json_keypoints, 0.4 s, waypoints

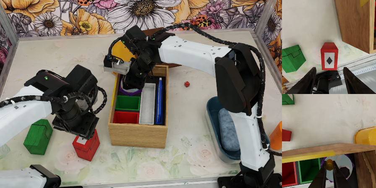R 347 60 113, 16 43 -89, 97 -25 5, 15. L 159 198 136, 15 -6 -99, -40 -92 0, 63. Camera -240 47 813, 61 -4 -79, -6 -100 0
{"right": {"points": [328.5, 7.9, 219.6, 330.1, 64.1, 112.2, 364.4, 55.2, 113.8]}, "left": {"points": [141.2, 205.6, 254.8, 143.0, 160.0, 136.3, 176.0, 235.7, 136.5]}}

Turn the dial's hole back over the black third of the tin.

{"right": {"points": [324.0, -4.6, 219.4, 328.2, 47.5, 110.9, 347.5, 42.3, 111.0]}, "left": {"points": [141.3, 205.5, 254.8, 142.9, 159.5, 136.4, 176.2, 236.1, 136.5]}}
